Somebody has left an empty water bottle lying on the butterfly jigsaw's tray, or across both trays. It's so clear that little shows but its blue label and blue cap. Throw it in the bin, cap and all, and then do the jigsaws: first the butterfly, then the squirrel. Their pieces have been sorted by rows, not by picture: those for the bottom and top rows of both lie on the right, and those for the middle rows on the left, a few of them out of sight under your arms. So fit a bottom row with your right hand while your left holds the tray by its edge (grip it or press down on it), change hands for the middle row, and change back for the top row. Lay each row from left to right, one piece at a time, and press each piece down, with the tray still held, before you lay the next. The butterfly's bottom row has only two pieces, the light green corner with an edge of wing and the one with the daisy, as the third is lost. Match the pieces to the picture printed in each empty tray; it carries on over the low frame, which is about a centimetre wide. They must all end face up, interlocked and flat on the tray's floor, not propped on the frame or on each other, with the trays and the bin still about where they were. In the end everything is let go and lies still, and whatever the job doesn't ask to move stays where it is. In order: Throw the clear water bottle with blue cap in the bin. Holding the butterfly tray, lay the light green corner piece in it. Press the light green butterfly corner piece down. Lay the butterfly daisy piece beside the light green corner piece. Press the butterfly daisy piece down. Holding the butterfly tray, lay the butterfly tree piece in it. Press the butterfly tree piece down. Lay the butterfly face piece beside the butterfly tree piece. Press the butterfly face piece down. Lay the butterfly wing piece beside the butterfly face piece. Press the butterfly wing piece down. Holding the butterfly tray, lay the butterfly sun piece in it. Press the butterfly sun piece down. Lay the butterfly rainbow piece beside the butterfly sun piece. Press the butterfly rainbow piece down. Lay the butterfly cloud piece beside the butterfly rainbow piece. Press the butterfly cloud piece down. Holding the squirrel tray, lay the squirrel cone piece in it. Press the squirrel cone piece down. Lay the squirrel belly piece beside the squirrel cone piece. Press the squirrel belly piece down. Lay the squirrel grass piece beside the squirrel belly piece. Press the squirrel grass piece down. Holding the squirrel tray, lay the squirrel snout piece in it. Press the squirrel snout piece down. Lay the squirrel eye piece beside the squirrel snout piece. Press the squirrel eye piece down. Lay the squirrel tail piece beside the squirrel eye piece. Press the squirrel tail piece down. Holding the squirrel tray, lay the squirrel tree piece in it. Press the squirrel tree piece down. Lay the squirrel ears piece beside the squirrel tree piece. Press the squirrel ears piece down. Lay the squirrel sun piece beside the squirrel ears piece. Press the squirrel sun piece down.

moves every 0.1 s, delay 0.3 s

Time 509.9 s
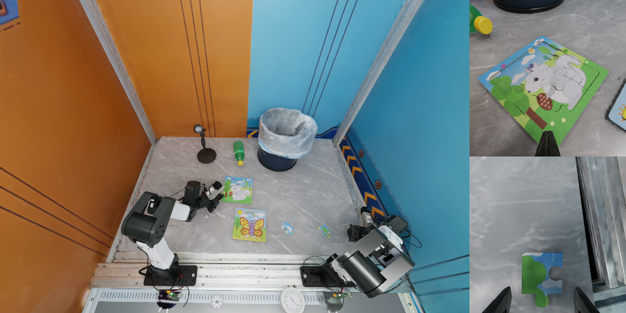C551 R631717322513591540597498475053 L486713367572550548555501416000

L499510495497500501500
L500505497
hold
hold
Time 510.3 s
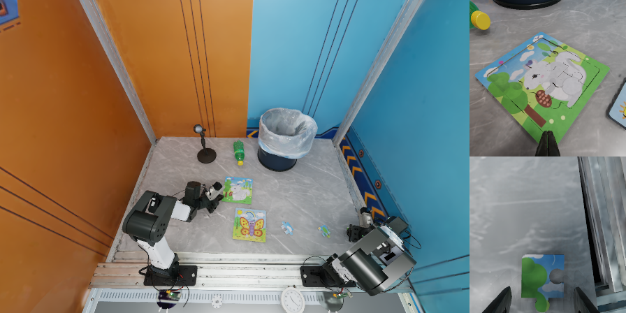C551 R631718323512590542597499475053 L485715366572551547555499416000

hold
L499503501
L498505501
R500502498 L498508501
R500505497 L499508501
R500506498 L500506500
R500506500 L500504500
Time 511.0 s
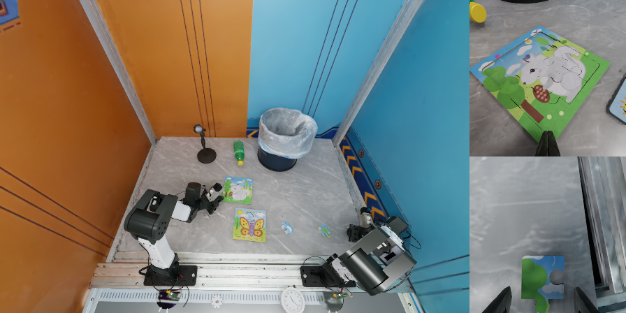C551 R631718322512590542597499475053 L485717366572552546555499416000

R501504502 L500502501
R502503502 L500502501
R502501502 L499503501
R501501502 L499503500
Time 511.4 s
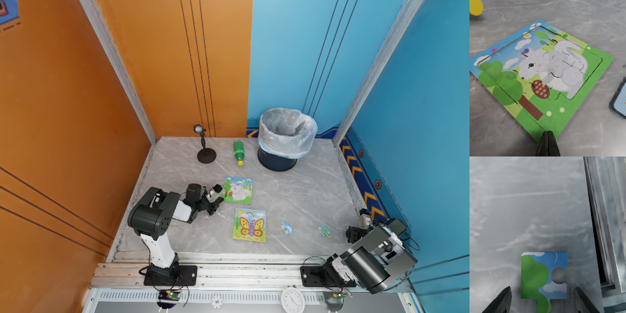C551 R630720321511591541597500474053 L485719366572552546555499416000

L499502500
L499502499
L499502498
L499502498
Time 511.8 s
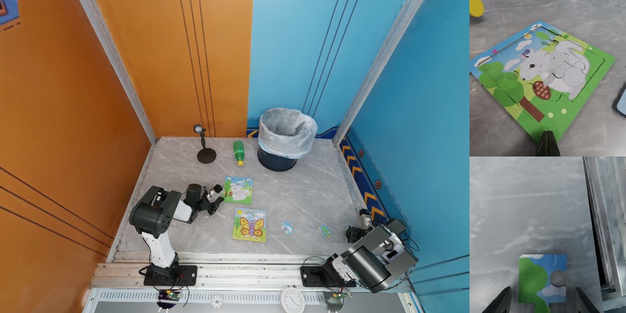C551 R630721322511590542597499474053 L485720366572551547555499416000

L500502498
L500502499
L500502499
L499502499
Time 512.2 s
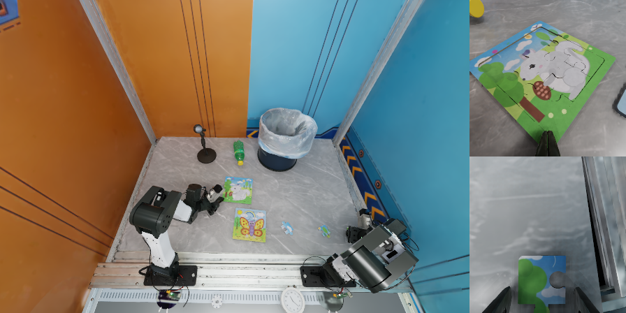C551 R631721322512590542597499475053 L485720366572551547555500416000

L500502498
L500502498
L500502498
L500502498
L500502498
R500501499499500500495 L500502498
R500501499499500500495 L500502499
R500501499499500500494 L500502498
R501501498499500500494 L500502498
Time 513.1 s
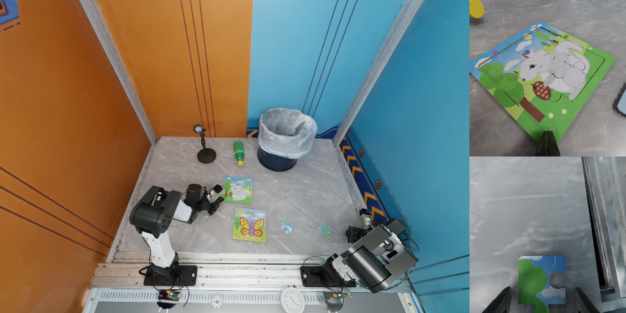C551 R631721322512590542597499475052 L485720366572551547554500416000

R501501498499500500494 L500502499
R501501498499500500494 L500502498
R500501498498500500494 L500502499
R500501498498500500494 L499502499
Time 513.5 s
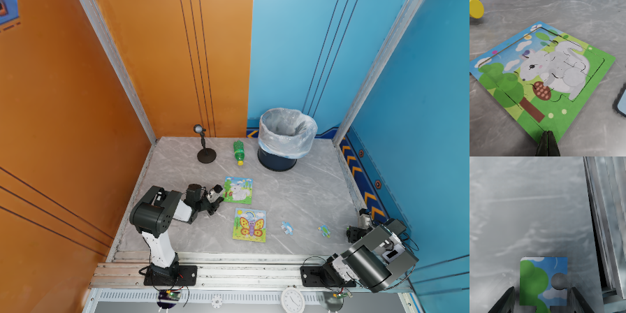C551 R630721323511590543597500475045 L485720366572551547554500416000

R501500497498500500495 L499502499
R501501497 L500502499
R500500497 L500502498
R500500498498500500507 L500502498
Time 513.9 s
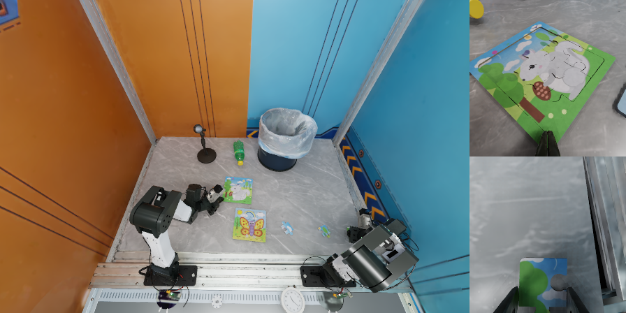C551 R630721323511589543597500475040 L485720366572551547554500416000

R500491497501500495500 L498506496497500501500
R500482497504500491500 L497510494495499502500
R499474498504500492500 L497512492495499502500
R500468502504499495500 L496513491494499503500
R493474510503499498500 L496513491494499503500
R486477517503499499500 L496513492494499503500
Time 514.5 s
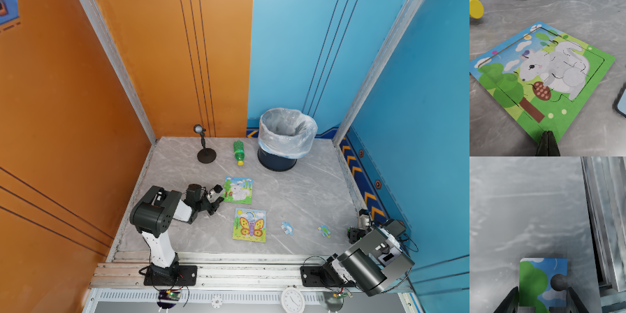C551 R630718321517589543597494475040 L485720366572551547554500416000

R475481524503499500500 L495513492494499503500
R470482527504501501500 L495513492494498503500
R474484525504504501500 L496513492494499503500
R474485524504506501500 L496513491493499503500
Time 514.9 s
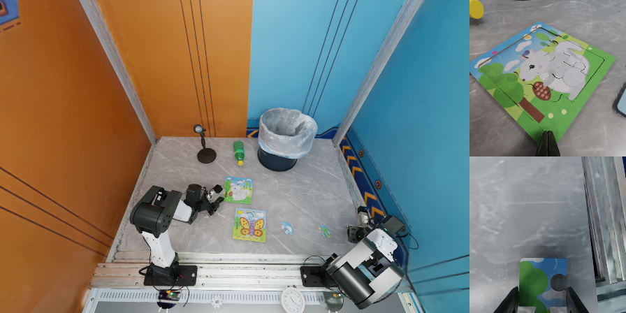C551 R625714324516589543598492479040 L485720366572551547554500416000

R473486525504507501500 L496512493494498502500
R470485528504507502500 L496511493494498502500
R483484522505508501500 L496511493494498502500
R484482524506509501500 L496511493495498502500
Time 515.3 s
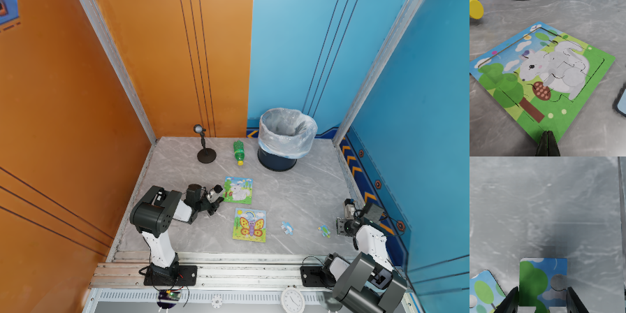C551 R614712331514590541598492484040 L485720366572551547554501416000

R480482528506509501500 L496511493494498502500
R470481533506506501500 L495511493494498502500
R480482527507506502500 L495511494494498502500
R481482527508508502500 L496511493494498502500
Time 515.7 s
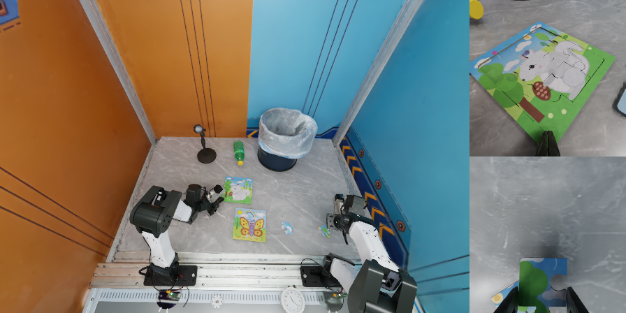C551 R606712335514591539598491484040 L485720366572551547554501416000

R477482529507508502500 L497511493494499502500
R466481535507505503500 L496511493494498502500
R477481530508506503500 L496511493494498502500
R478482528508507503500 L496511493494498502500
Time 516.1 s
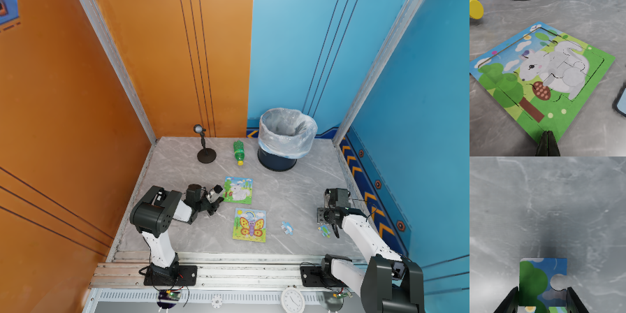C551 R597711341515592537598491484040 L485720366572551547554501416000

R473483529508506503500 L496511493494498502500
R463482534507504503500 L496511493494498502500
R473482529508504504500 L496511493494498502500
R473482528508506504500 L496511493494498502500
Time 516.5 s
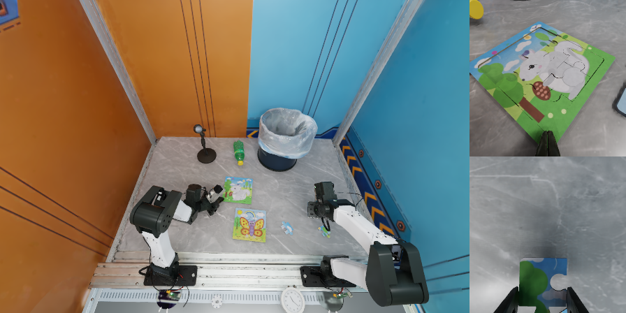C551 R589710347515592537598491484040 L485720366572551547554501416000

R470484527507506504500 L496511494494498502500
R460484532506504504500 L496511493494498502500
R471484525506504504500 L495511494494498502500
R472484523506505504500 L495511494494498502500
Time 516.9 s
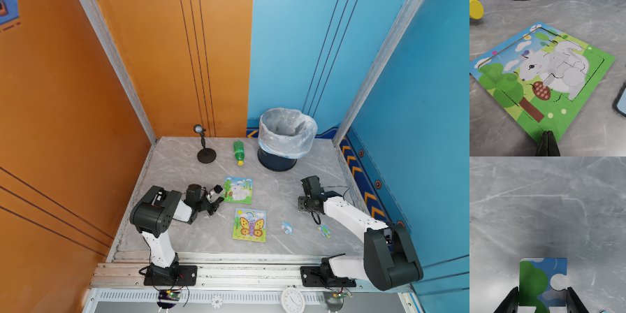C551 R580709353515591538598491484040 L485720366572551547554501416000

R469485523506505504500 L496511493494498502500
R459485527505503504500 L497511493494499502500
R468486522505503505500 L496511493494499502500
R470485521505504505500 L496511493494498502500
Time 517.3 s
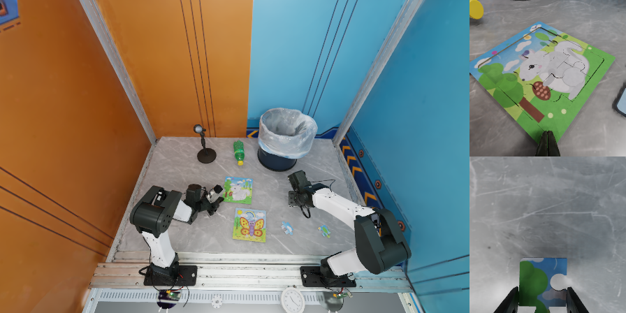C551 R570708359515591538598491484040 L485720366572551547554501416000

R468486520505504504500 L497511493494499502500
R459486524504503504500 L497511493494499502500
R467487518504503504500 L496511493494498502500
R468487517504503504500 L496511493494498502500
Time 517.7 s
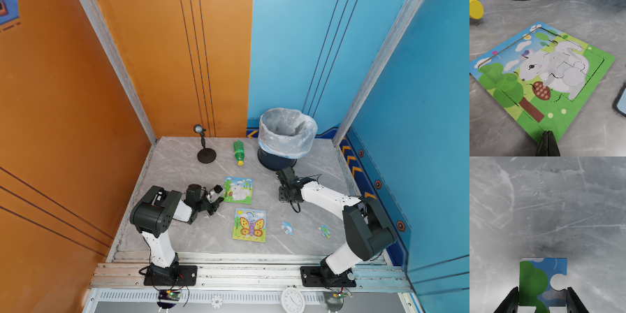C551 R561708365514591539598492484040 L485720366572551547554501416000

R467487517504504504500 L496511493494498502500
R459487522504503504500 L496511493494498502500
R467488517504503504500 L496511493494498502500
R468488515504503504500 L496511493494498502500
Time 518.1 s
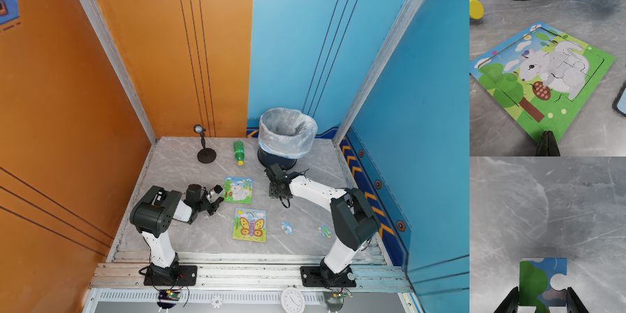C551 R550708370513591539599493485040 L485720366572551547554501416000

R467488515503503504500 L496511493494498502500
R458488519504503504500 L496511493494498502500
R466488514504502504500 L496511493494498502500
R467489511503503504500 L496511494494498502500
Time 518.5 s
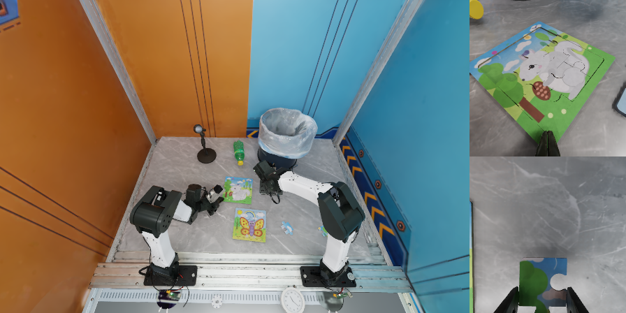C551 R540708374512591539599494485040 L485720366572551547554501416000

R466488512503503503500 L495511494494498502500
R457488517503503504500 L496511494494498502500
R467489511503502503500 L496511493494498502500
R468490508502502503500 L496511493494499502500
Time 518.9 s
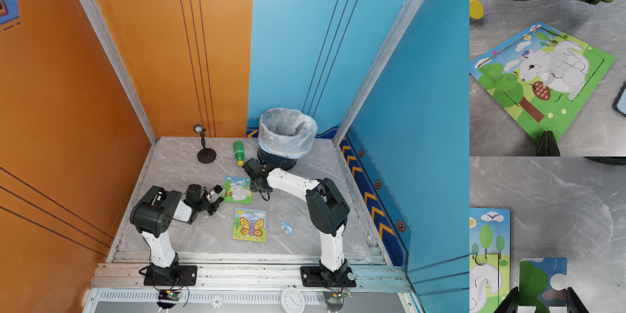C551 R529708378511591540599495486040 L485720366572551547554501416000

R467490509502503503500 L496511494494498502500
R458490515503503504500 L496511493494498502500
R468490509503502503500 L497511493494499502500
R469491506502502503500 L496511493494498502500
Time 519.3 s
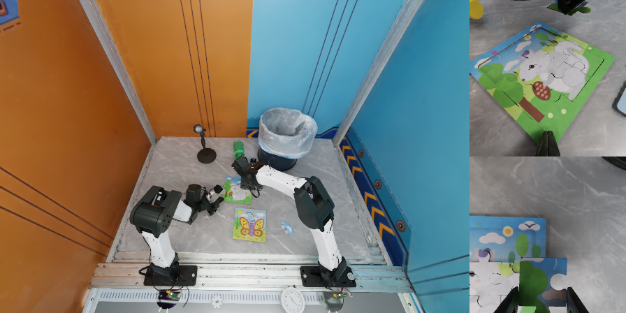C551 R518708382510591540599496487040 L485720366572551547554501416000

R468490507502503502500 L496511493494498502500
R458490513502503503500 L496511493494498502500
R469492507502502503500 L496511493494498502500
R474494502 L496511493494498502500
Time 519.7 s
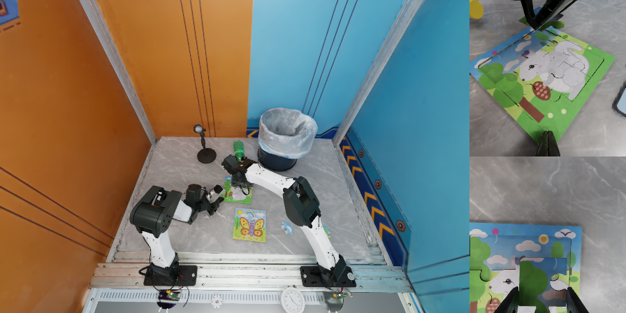C551 R507709385508591541599497487040 L485720366572551547554501416000

R478494501 L496511493494498502500
R477491506502503502500 L496511494494498502500
R488501501 L496511494494498502500
R502508494 L495511494494498502500
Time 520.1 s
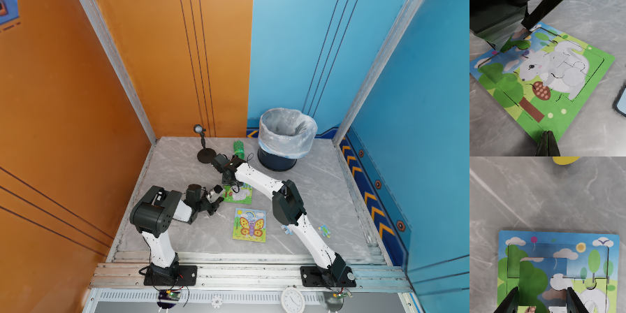C551 R496709389507590542599499488040 L485720366572551547554501416000

R505505496 L496511493494498502500
R500495502502502504500 L496511493494498502500
R492480508506502508500 L496511493494498502500
R491483507506502508500 L496511493494498502500
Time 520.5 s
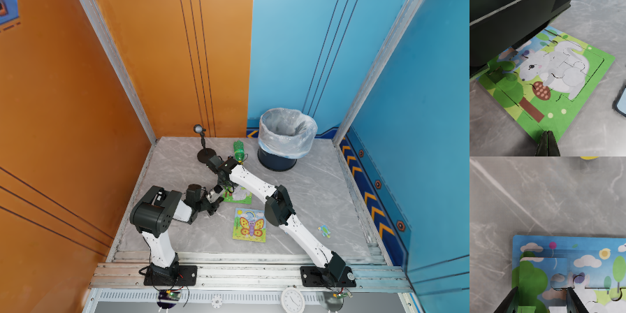C551 R495719387512592538599492488040 L485720366572551547554501416000

R491485507505502507500 L496511493494498502500
R492488507505502507500 L496511493494498502500
R492489506504502507500 L496511494494498502500
R493491506504502506500 L496511493494498502500
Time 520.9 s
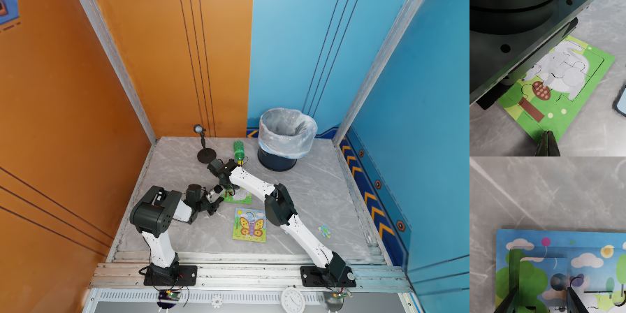C551 R495719387511591539599494488040 L485720366572551547554501416000

R493493506503502506500 L496511493494498502500
R494493505503502505500 L496511494494498502500
R495493503502501505500 L495511494494498502500
R496493502501501505500 L495511494494498502500
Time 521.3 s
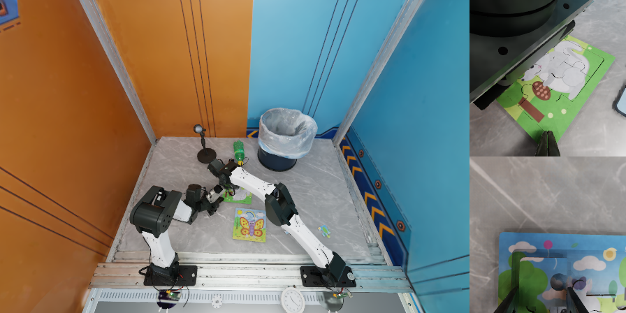C551 R494719388510591541599495488040 L485720366572551547554501416000

R496493501501501504500 L496511493494498502500
R496492501501501504500 L497511493494499502500
R496492501501501504500 L496511493494499502500
R497493501500501504500 L496511493494498502500
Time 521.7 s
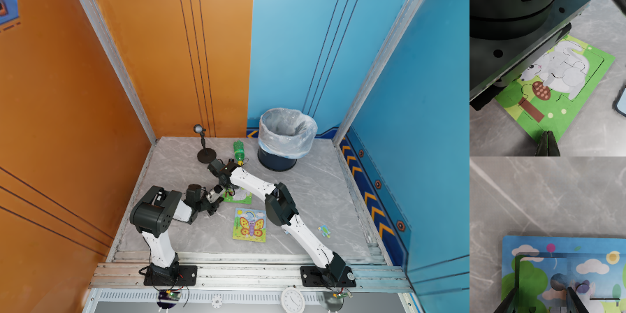C551 R494719389509590542599496487040 L485720366572551547554501416000

R497493501500501503500 L497511493494499502500
R497493501500501503500 L497511493494499502500
R497493501500501503500 L496511493494498502500
R497493501 L496511493494499502500
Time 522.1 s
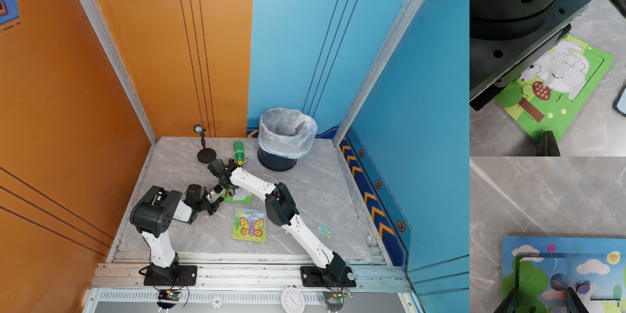C551 R494719389508590543599497487040 L485720366572551547554501416000

R497493501 L496511493494498502500
R497493501 L496511493494498502500
R498493501 L497511493494499502500
R499494502 L496511493494498502500
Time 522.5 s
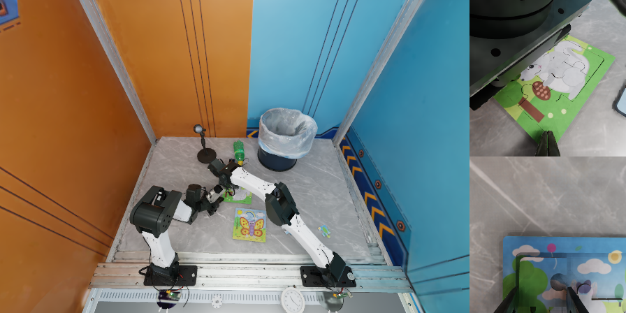C551 R494719389507591542599498486040 L485720366572551547554501416000

R501497501 L496511493494498502500
R501497501 L496511493494498502500
R501498501 L496511493494498502500
R501498501 L496511493494498502500
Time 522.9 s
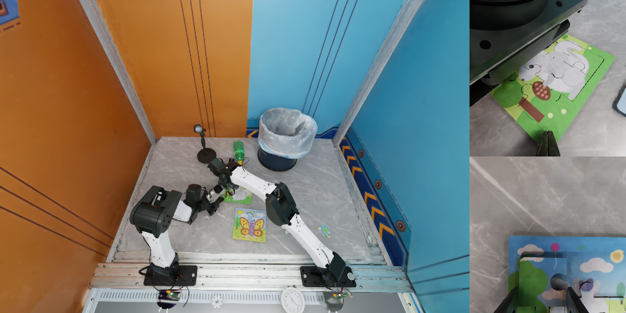C551 R493718389506591542599500486040 L485720366572551547554501416000

R501498501 L496511493494498502500
R501498501 L496511493494498502500
R501498501 L496511493494498502500
R501498501 L496511494494498502500
L495511494494498502500
R501498502 L496513492494499502500
R501498504 L496514490494499503500
R501499503 L497514490494499503500
R501502503 L496514490494499503500
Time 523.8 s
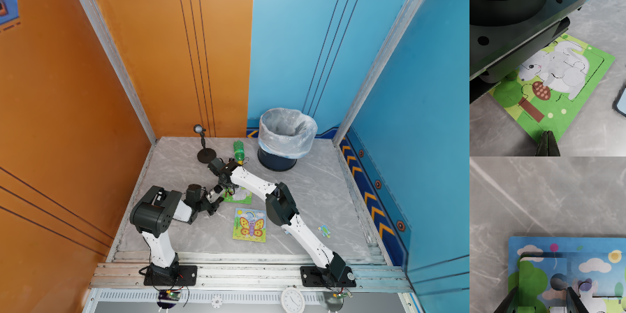C551 R493718389506591542599499486040 L485720366572551547554501416000

R502506501 L495514491493499503500
R503507501 L495514491493498503500
R502507502 L496514491493498503500
R502508501 L496514491493498503500
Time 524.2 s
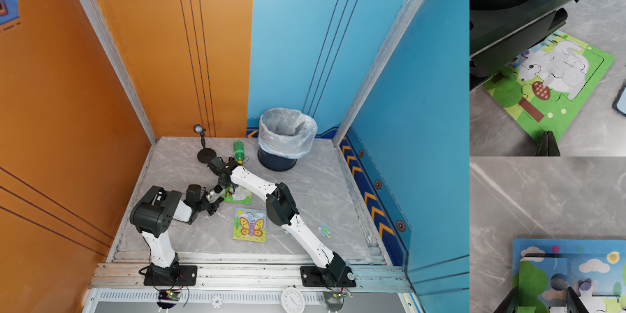C551 R493716390506590543599500486040 L485720366572551547554501416000

R502508501 L495514492493498503500
R502508501 L495514492493498503500
R502509501 L495514492493498503500
R503509502 L495514492493498503500
R502508501 L495514492493498503500
R503508501 L495514492493498503500
R503507501 L495514492493498503500
R503507501 L495514492493498503500
R502506501 L495514492493498503500
R501504500 L495514492493498503500
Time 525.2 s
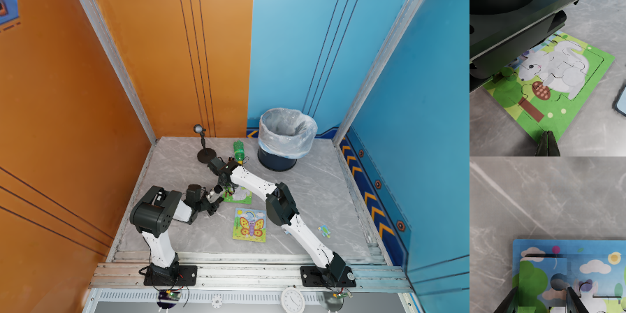C551 R493717390506590543599500486040 L485720366572551547554501416000

R500504500 L495514492493498503500
R500504499 L495514492493498503500
R500504499 L495514492493498503500
R500504499 L495514492493498503500
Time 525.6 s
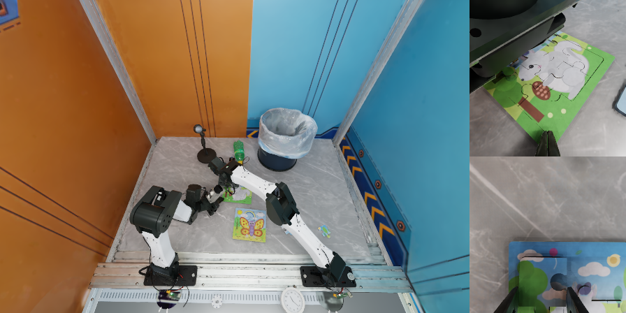C551 R493717390506590543599500486040 L485720366572551547554501416000

R500504499 L495514492493498503500
R500503499 L495514492493498503500
R500503499 L495514492493498503500
R500503499 L495514492493498503500
R500503499 L495514492493498503500
R500503499 L495514492493498503500
R499500498 L495514492493498503500
R497496496 L495514492493498503500
R497493496 L495514492493498503500
R496491497 L495514492493498503500
R498494498 L495514492493498503500
R500498498 L495514492493498503500
R501502498 L495514492493498503500
